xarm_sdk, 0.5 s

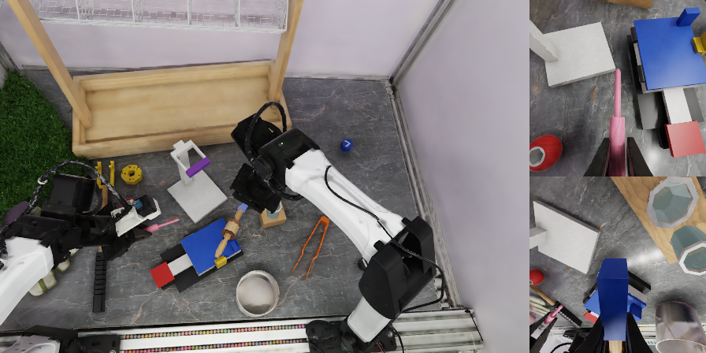R 284 -63 135, -2 27 -96, -47 -85 -23, 17. L 239 159 92, 21 -61 -77, -93 -36 3, 13. Camera 5 -6 865, 42 -13 -90, -6 -99 11
right.set_servo_cartesian([283.6, -63.2, 135.2, -166.7, 8.1, -27.1])
right.set_gripper_position(163)
left.set_servo_cartesian([239.2, 158.8, 92.0, 177.9, -40.0, -67.6])
left.set_gripper_position(118)

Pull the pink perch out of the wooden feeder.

right.set_gripper_position(0)
left.set_servo_cartesian([253.5, 165.7, 49.7, 181.4, -46.0, -61.3])
left.set_gripper_position(0)
